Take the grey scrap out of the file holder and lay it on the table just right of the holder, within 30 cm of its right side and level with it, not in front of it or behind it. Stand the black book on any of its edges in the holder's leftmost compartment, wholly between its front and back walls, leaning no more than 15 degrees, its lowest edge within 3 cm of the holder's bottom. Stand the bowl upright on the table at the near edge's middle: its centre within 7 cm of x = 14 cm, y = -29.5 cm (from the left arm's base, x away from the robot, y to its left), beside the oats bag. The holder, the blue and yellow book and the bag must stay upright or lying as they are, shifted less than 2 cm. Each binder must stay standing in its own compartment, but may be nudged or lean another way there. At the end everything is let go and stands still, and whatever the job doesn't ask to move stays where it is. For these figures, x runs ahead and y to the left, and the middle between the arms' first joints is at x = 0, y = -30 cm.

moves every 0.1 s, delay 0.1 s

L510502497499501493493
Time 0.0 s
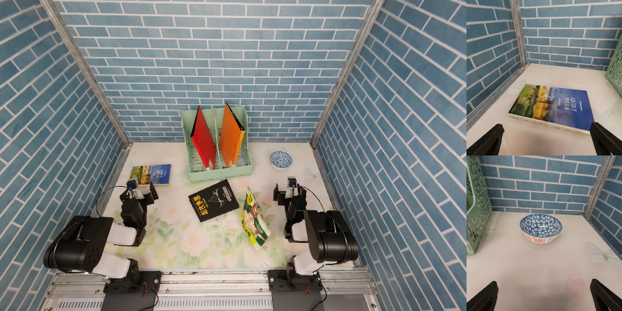C550 R567699375509522597599489494092 L397694369468513594595502532091

L520505495498503485493
L528506493497504479490
L528508491496503476493
L528513490494503475490
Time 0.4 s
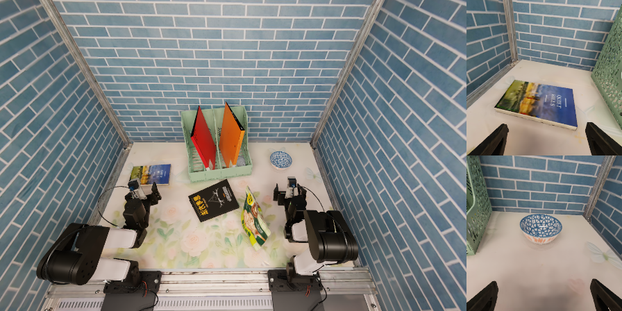C550 R567699375509522597599489494092 L404694368475517595596489527080

L528515490493503475494
L527515491493502474490
L528513492493502474493
L529510492494502474490
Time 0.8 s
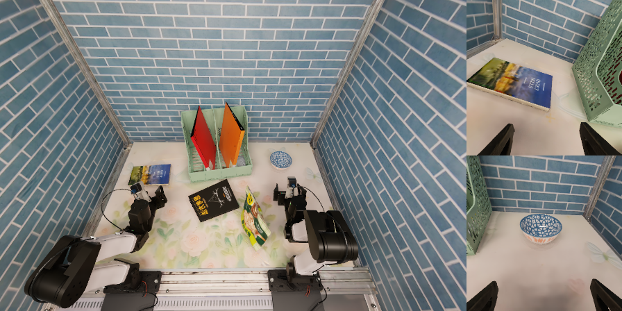C550 R567699375509522597599489494092 L414698365485527595592468523067

L530507494495502473493
L531504495496503473490
L531503495497503473493
L533501495497504472490
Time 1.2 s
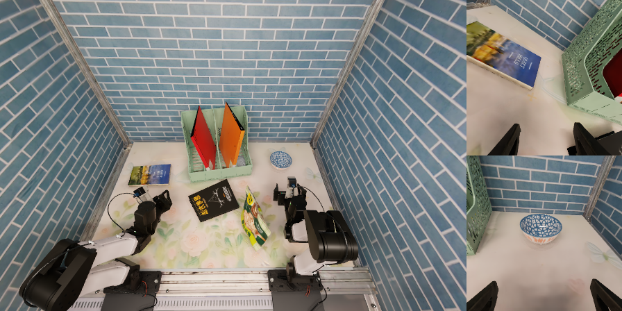C550 R567699375509522597599489494092 L423702362496535594582448523055

L534500495498504472493
L534501495497504472490
L534502494497504472493
L533503495497504473490
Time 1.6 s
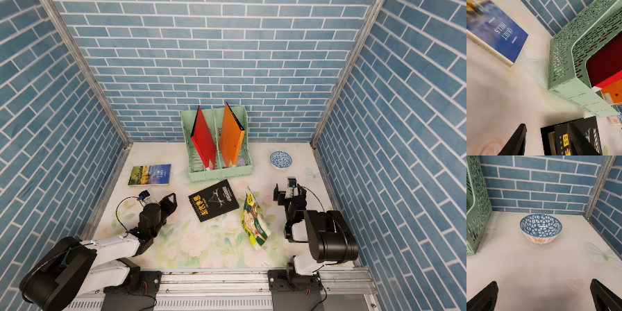C550 R567699375509522597599489494092 L433704359510538592567430522042

L533502496498503473494
L523500498499502480500
L519501500500502483500
L516501502501501485500
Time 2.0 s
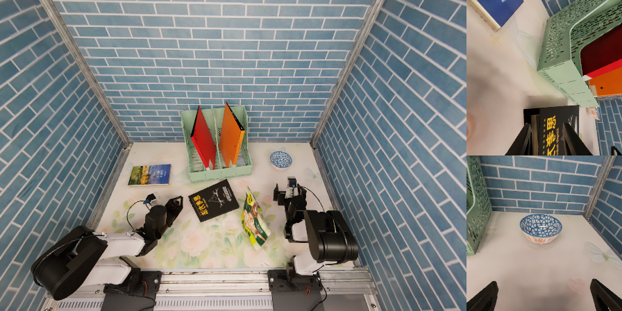C550 R567699375509522597599489494092 L442707358521539590552418524034

L517504502501502487500
L516503503502502489500
L513499504503501491500
L511497505503501492500
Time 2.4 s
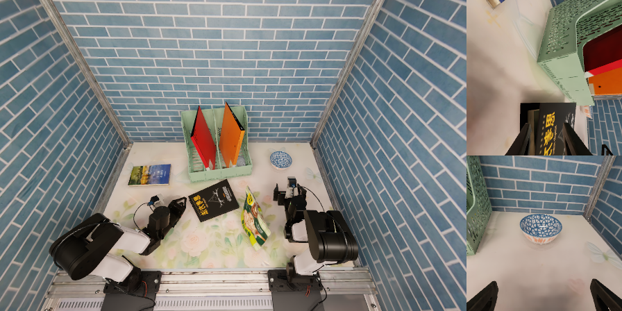C550 R567699375509522597599489494092 L446711358525539589544414526034

L510496505503501493500
L510496506503501494500
L511497506503502494500
L510495506504502495500
